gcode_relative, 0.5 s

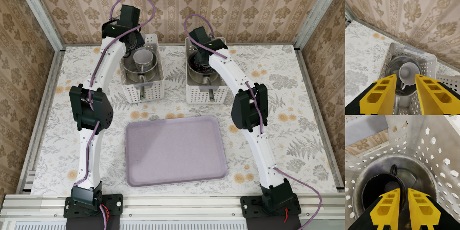R 568 -122 89, 52 -20 -83, -41 -91 -3, 15. L 577 196 196, 63 9 -77, 40 -89 23, 36. Camera -161 28 956, 48 0 -88, 0 -100 0

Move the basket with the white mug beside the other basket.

T1 G91 G1 X-2.8 Y-2.8 Z69.5 A3.4 B-6.8 C1.2 S14.7
T2 G91 G1 X-4.3 Y3.9 Z-0.8 A1.5 B1.0 C-1.4 S36.3
